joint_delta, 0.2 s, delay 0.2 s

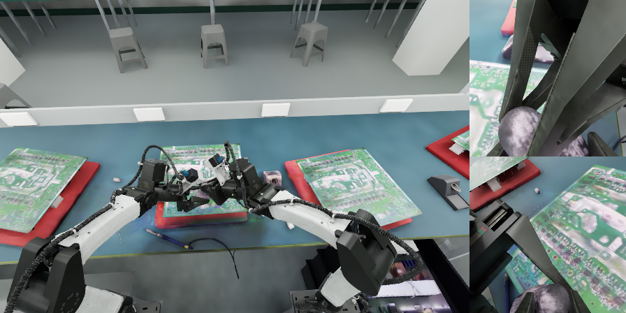R joints 41 94 65 2 -19 11, 332 54 204, 42 80 -44, 76 -57 -31, 26. L joints -18 88 57 -14 52 37, 319 64 178, 17 -88 -44, -98 -19 1, 56. Camera -62 -18 830, 64 -4 -77, -6 -100 0

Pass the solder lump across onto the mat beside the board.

R500501504492498502519 L500501500501498504460
